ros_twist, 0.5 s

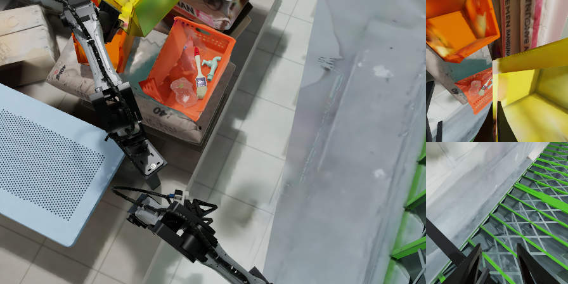R 48 -2 86, 83 -37 -42, 52 27 81, 55. L 166 547 374, 61 20 -77, 76 12 63, 5. Camera -127 -217 1429, 23 27 -93, 76 -64 0

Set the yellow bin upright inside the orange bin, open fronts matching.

right_twist: {linear: {x: -0.001, y: 0.000, z: 0.000}, angular: {x: 0.00, y: 0.00, z: 0.01}}
right_gripper: {position: 0.056}
left_twist: {linear: {x: -0.126, y: 0.109, z: -0.007}, angular: {x: -0.26, y: 0.22, z: 0.80}}
left_gripper: {position: 0.000}
